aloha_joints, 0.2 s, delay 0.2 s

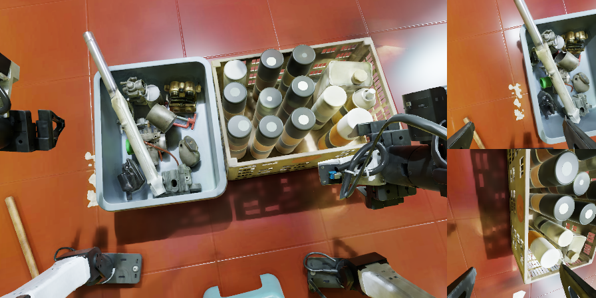R joints 14 76 97 -94 -5 -85, 221 -238 295, 26 16 -95, 94 16 29, 90. L joints 12 78 98 -84 7 12, 279 350 311, 47 -1 -88, -3 -100 0, 92. Camera 103 0 799, 26 1 -96, 2 -100 0
[0.204, 1.360, 1.718, -1.461, 0.116, 0.213, 1.00, 0.247, 1.327, 1.695, -1.646, -0.089, -1.482, 0.98]

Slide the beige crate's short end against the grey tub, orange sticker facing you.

[0.204, 1.360, 1.718, -1.461, 0.116, 0.213, 1.00, 0.246, 1.341, 1.691, -1.642, -0.098, -1.471, 1.00]
